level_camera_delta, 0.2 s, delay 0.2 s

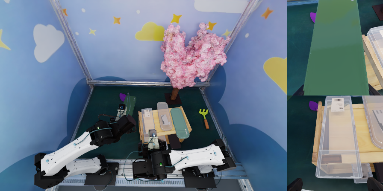R 50 647 217, -9 59 80, 99 2 10, 92. L -100 613 323, 7 68 73, 99 1 -11, 70. Camera 899, 2 77 64, 100 -2 0

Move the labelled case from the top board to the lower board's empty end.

R499516515500501499501 L499499500500499500485
